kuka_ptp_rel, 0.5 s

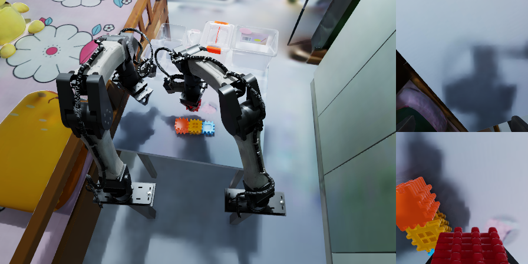R joints 35 124 107 -73 0 -39, 344 10 81, -1 0 -100, 96 -28 0, 49. L joints -1 106 88 -71 0 36, 346 229 111, 0 0 -100, -59 -81 0, 93. Camera -167 -38 828, 46 3 -89, 6 -100 0

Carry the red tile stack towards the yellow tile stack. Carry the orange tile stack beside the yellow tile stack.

R: PTP_REL {A1 8.23, A2 3.60, A3 6.18, A4 -2.56, A5 -0.15, A6 -1.66}
R: GRIP(37.8)
L: PTP_REL {A1 4.55, A2 4.01, A3 7.31, A4 -3.50, A5 0.03, A6 -7.15}
L: GRIP(94.0)
